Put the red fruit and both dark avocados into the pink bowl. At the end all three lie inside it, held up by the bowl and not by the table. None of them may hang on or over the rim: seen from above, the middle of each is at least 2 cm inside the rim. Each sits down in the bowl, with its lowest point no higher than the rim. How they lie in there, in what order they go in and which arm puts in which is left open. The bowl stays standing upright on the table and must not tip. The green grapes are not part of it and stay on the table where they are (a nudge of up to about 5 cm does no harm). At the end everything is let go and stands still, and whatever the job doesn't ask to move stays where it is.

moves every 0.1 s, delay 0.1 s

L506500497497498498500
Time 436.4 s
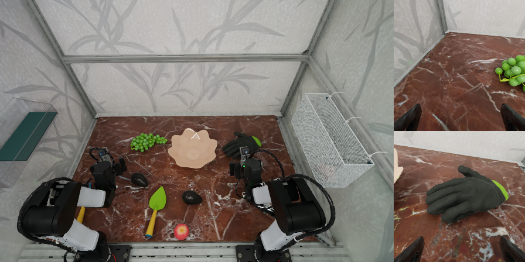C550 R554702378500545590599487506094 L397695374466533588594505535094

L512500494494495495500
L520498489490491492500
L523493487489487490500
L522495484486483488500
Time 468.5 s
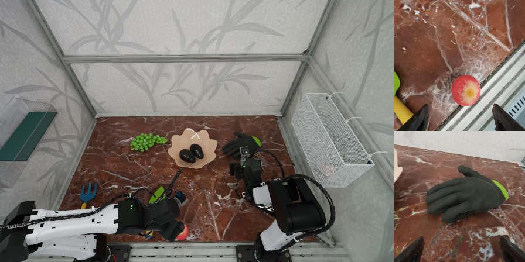C550 R554702378500545589599487506094 L481694300538590522576483437074

L489502494501488503500
L491501497502490502500
L492501498502491502500
L494500498503492502500
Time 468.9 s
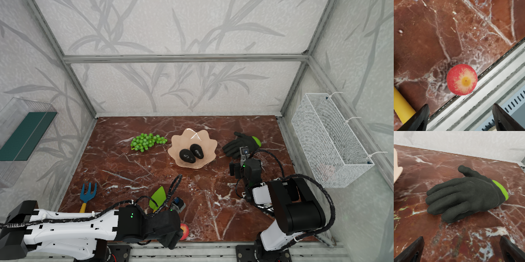C550 R554702378500545589599487506094 L480695296535591523580484442074

L494500498503492502500
L495500499503493502500
L496498502503494501500
L497497505503495500500
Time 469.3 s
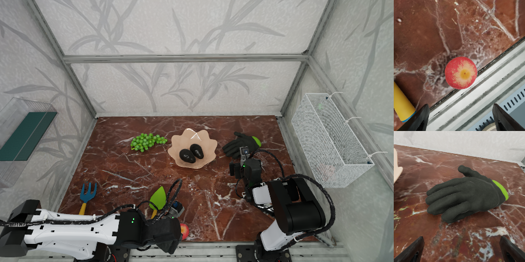C550 R554702378500545589599487506094 L479696294533592524582485445074

L498496507504496500500
L499496507504497500500
L499496507504497500500
L499496507504498500500
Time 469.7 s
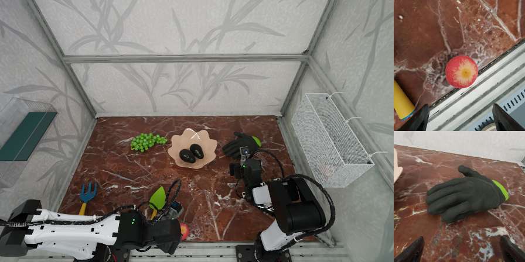C550 R554702378500545589599487506094 L479696294532591525583485447074

L499496505503498500500
L499497504
L499498502
hold
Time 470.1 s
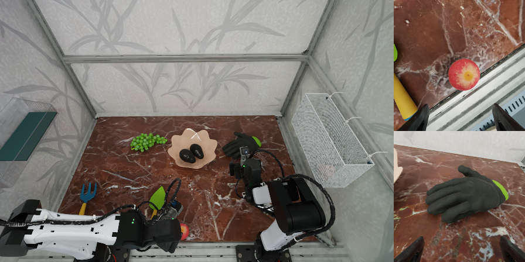C550 R554702378500545589599487506094 L479695296532591528584487448074

hold
hold
hold
L504508502500500500519
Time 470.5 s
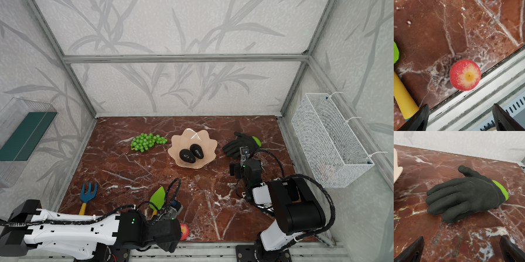C550 R554702378500545589599487506094 L478695296531591528584487448079

L508516504500501500519
L512527506500501500510
L513534507
L511535508
